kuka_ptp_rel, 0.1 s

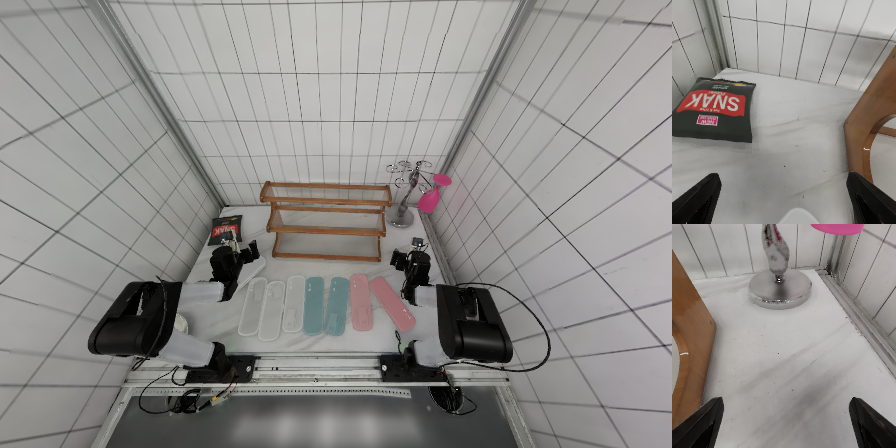R joints -6 89 23 42 5 4, 383 -362 85, 89 -19 -42, -22 -98 -1, 93. L joints -1 91 26 45 -10 -9, 409 326 112, 93 15 -34, 19 -98 9, 93. Camera -55 -59 791, 65 0 -76, 0 -100 0

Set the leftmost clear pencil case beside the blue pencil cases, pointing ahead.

R: PTP_REL {A1 1.38, A2 -1.56, A3 -0.11, A4 -2.51, A5 1.28, A6 0.58}
R: GRIP(69.6)
L: PTP_REL {A1 0.46, A2 -1.16, A3 0.21, A4 -2.15, A5 1.03, A6 0.92}
